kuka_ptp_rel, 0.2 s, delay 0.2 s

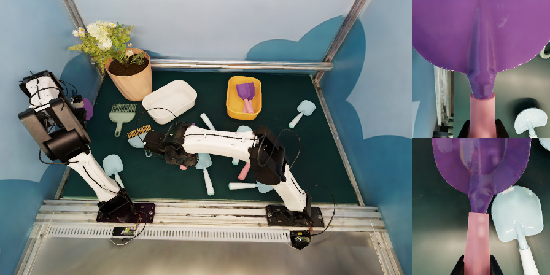R joints 74 126 110 -69 20 75, 188 99 85, 34 -6 -94, -5 -100 4, 22. L joints 38 109 94 -75 0 28, 284 517 113, -1 0 -100, 14 -99 0, 22. Camera -189 27 820, 54 -1 -84, 2 -100 2

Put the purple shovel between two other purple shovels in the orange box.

R: PTP_REL {A1 -0.07, A2 0.14, A3 0.21, A4 -0.04, A5 -0.02, A6 -0.08}
R: GRIP(9.5)
L: GRIP(9.2)
